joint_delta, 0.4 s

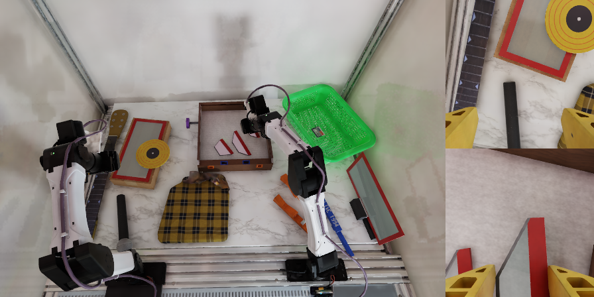R joints 20 137 116 -35 2 2, 571 -120 74, 54 15 -83, 27 -96 0, 39. L joints 19 79 86 -72 2 7, 295 389 251, 40 8 -91, 18 -98 -1, 60. Camera -104 1 986, 52 0 -85, -2 -100 -1

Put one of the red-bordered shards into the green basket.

R501464518489500501489 L500500500500500500501
